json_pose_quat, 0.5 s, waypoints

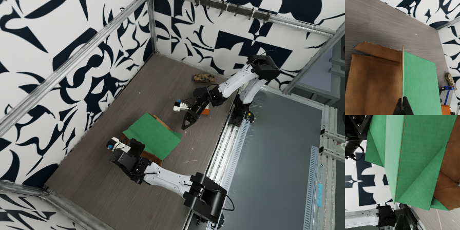R 244 10 148, 21 93 -31, 5 -33 -94, 0. L 424 192 174, 54 -67 -51, -20 -69 70, 3. Camera 127 384 944, 22 -45 -87, -90 -44 0
{"right": {"position": [0.244, 0.010, 0.148], "rotation": [0.578, -0.809, 0.040, -0.103], "gripper": 0.000}, "left": {"position": [0.424, 0.192, 0.174], "rotation": [0.394, 0.868, 0.022, 0.301], "gripper": 0.003}}

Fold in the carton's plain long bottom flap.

{"right": {"position": [0.255, 0.019, 0.125], "rotation": [0.548, -0.828, 0.074, -0.094]}, "left": {"position": [0.425, 0.193, 0.175], "rotation": [0.398, 0.867, 0.030, 0.299], "gripper": 0.000}}
